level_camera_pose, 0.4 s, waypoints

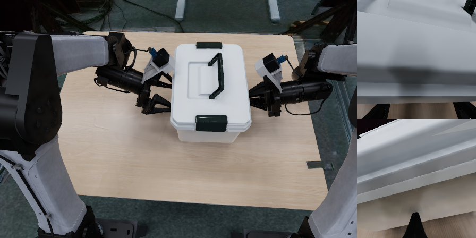R 153 504 304, -95 31 4, 13 30 95, 0. L -32 491 308, 88 46 -14, -5 -21 -98, 84. Camera 584, -3 90 44, 100 4 0
R538626326405531504513530595000 L492623327588546486495479402084

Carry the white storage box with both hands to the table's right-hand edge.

R544614325405526515522528594000 L508610327592536484489485402085
